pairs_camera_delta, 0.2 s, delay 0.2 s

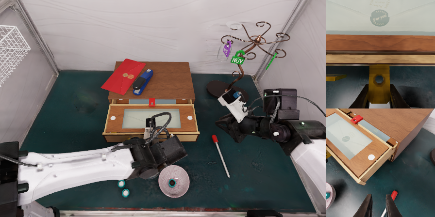R 194 45 581, -53 -4 85, 73 -53 43, 19. L -41 148 626, -4 0 100, 100 0 4, 26. Camera 688, 3 -61 -79

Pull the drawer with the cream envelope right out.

R: grip=+1 | L: position x=-2 y=+20 z=-16 rotation rx=-4.8 ry=+0.2 rz=-0.3 grip=-11
